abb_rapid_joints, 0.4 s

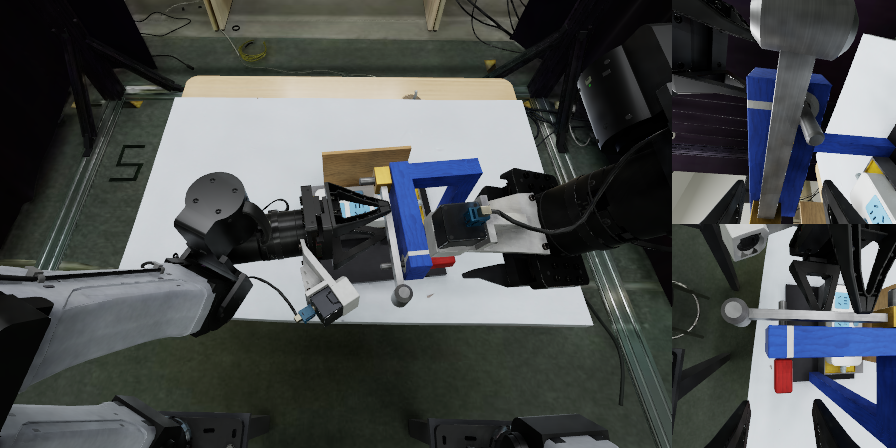R joints 5 71 74 -84 -27 -93, 205 -136 233, 10 46 -88, 98 12 17, 46. L joints -25 91 25 65 55 85, 258 -43 193, 17 -98 -1, -10 0 -99, 57. Camera 58 1 574, 46 2 -89, 2 -100 -1
T_ROB_R: MoveAbsJ [4.8,71.0,73.6,-83.7,-26.7,-92.8], vmax, fine, tool0;
T_ROB_R: g_MoveTo 46.1;
T_ROB_L: MoveAbsJ [-25.4,91.0,24.8,64.9,54.8,85.1], vmax, fine, tool0;
T_ROB_L: g_MoveTo 57.4;

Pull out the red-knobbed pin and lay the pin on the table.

T_ROB_R: MoveAbsJ [7.0,70.2,71.0,-80.4,-25.4,-90.5], vmax, fine, tool0;
T_ROB_R: g_MoveTo 46.0;
T_ROB_L: MoveAbsJ [-13.1,83.2,20.3,60.9,65.4,86.0], vmax, fine, tool0;
T_ROB_L: g_MoveTo 58.3;
